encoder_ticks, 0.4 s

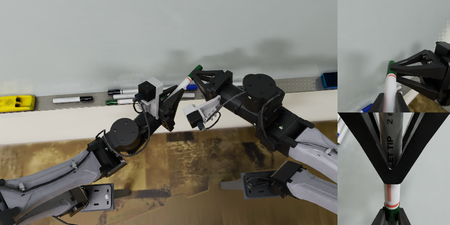R joints 37 60 36 9 -6 -92, 281 -65 243, 69 67 -28, 20 19 96, 17. L joints -58 74 29 45 -12 -16, 245 -12 242, 70 -72 -2, -69 -68 26, 16. Camera 16 21 811, 29 -1 -96, -7 -100 -1
2472,2735,2462,2146,1974,997,17,1384,2891,2376,2555,1907,1862,16

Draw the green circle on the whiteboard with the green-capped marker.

2473,2735,2460,2150,1972,995,0,1383,2891,2374,2566,1902,1864,38
